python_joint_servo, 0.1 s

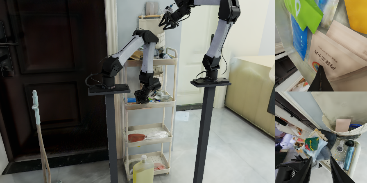R joints 22 74 77 -44 -24 19, 309 -91 527, 49 64 -59, 40 -77 -50, 46. L joints -58 148 53 12 -36 12, 247 84 28, 55 23 -80, -74 -30 -60, 0. Camera -979 349 574, 92 -20 -34, -21 -98 0
right.servo_j([0.391, 1.286, 1.346, -0.768, -0.418, 0.327])
right.gripper.move(0.046)
left.servo_j([-1.008, 2.589, 0.920, 0.215, -0.625, 0.209])
left.gripper.move(0.000)

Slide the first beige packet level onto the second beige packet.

left.servo_j([-1.009, 2.584, 0.911, 0.211, -0.611, 0.209])
